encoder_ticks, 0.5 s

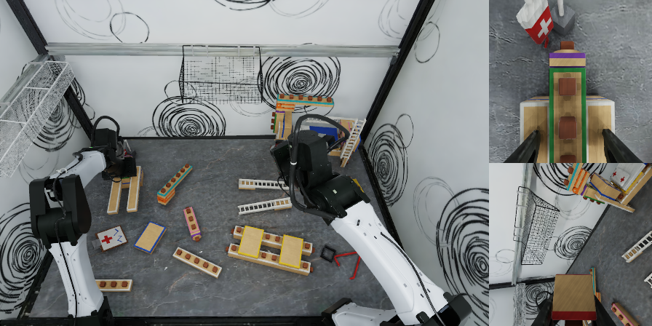R joints 29 71 78 -33 13 80, 353 -151 365, 88 22 -42, -32 -38 -87, 31. L joints 8 124 95 -34 0 -1, 516 371 63, 45 5 -89, 13 -99 1, 61. Camera -131 -49 897, 64 -2 -77, -1 -100 1
2377,2854,2938,1673,2195,2959,31,2135,3460,3125,1665,2049,2038,61

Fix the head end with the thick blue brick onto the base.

2377,2854,2938,1673,2195,2959,0,2128,3380,3119,1600,2041,2030,61
